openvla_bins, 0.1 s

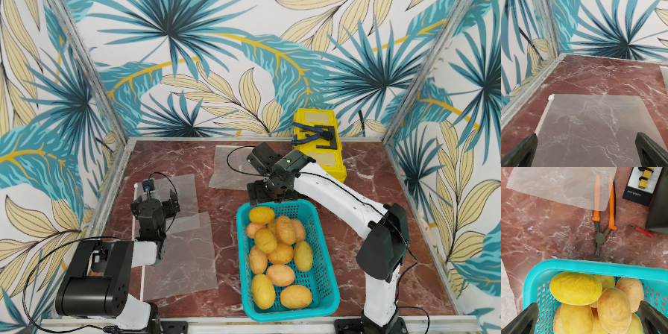R 56 94 850, -12 36 93, 98 -12 17, 93. L -314 95 921, -27 -53 81, 96 -19 19, 93. Camera 895, 2 -63 -78

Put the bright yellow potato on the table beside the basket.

125 129 130 126 128 128 255 128 128 128 128 128 128 255
